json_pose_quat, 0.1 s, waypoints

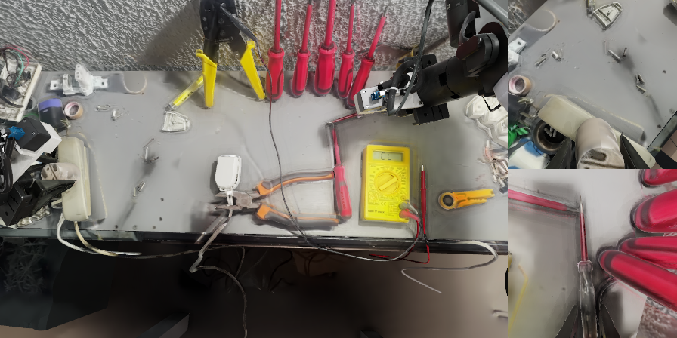R 531 -153 21, 8 42 -90, 93 29 22, 18. L 360 367 79, 37 -38 -84, -71 -71 1, 43. Camera 276 23 609, 21 7 -98, 8 -100 -5
{"right": {"position": [0.531, -0.153, 0.021], "rotation": [0.088, -0.560, -0.799, -0.200], "gripper": 0.018}, "left": {"position": [0.360, 0.367, 0.079], "rotation": [0.110, 0.888, -0.365, 0.256], "gripper": 0.043}}

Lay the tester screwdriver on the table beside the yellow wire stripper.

{"right": {"position": [0.531, -0.154, 0.017], "rotation": [0.090, -0.559, -0.800, -0.197], "gripper": 0.006}, "left": {"position": [0.358, 0.366, 0.077], "rotation": [0.111, 0.890, -0.366, 0.250], "gripper": 0.042}}
